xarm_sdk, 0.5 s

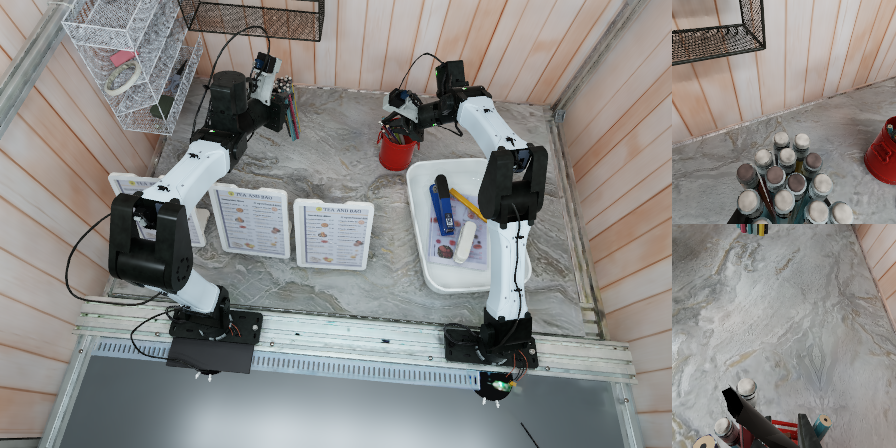R 508 -48 134, 12 83 -54, 98 -1 19, 16. L 459 196 259, 85 -41 -33, -43 -90 1, 31. Camera -188 38 921, 46 2 -89, 8 -100 2
right.set_servo_cartesian([507.9, -47.6, 134.1, 160.4, -54.8, 105.4])
right.set_gripper_position(141)
left.set_servo_cartesian([459.0, 196.2, 259.4, 177.9, -70.9, -23.4])
left.set_gripper_position(279)

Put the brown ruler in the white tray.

right.set_servo_cartesian([507.6, -49.6, 128.3, 160.0, -54.6, 105.5])
right.set_gripper_position(145)
left.set_servo_cartesian([459.0, 196.2, 259.4, 177.7, -70.9, -23.3])
left.set_gripper_position(0)
